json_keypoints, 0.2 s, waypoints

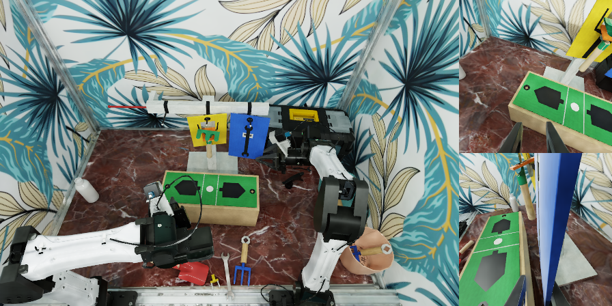R 413 -184 218, 17 96 -22, 97 -20 -11, 23. L 207 93 276, 88 20 -42, 29 -95 15, 28. Camera -108 -64 896, 62 -2 -78, 0 -100 2
{"right": {"points": [392.1, -299.3, 244.9, 391.8, -179.9, 220.3, 433.9, -188.6, 215.5]}, "left": {"points": [100.6, 68.2, 326.5, 213.5, 70.1, 279.4, 199.7, 115.2, 272.2]}}

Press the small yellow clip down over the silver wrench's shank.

{"right": {"points": [393.7, -298.4, 242.8, 392.8, -179.1, 217.8, 435.3, -187.8, 212.6]}, "left": {"points": [100.8, 68.8, 326.5, 214.0, 70.2, 280.0, 200.1, 116.0, 272.8]}}
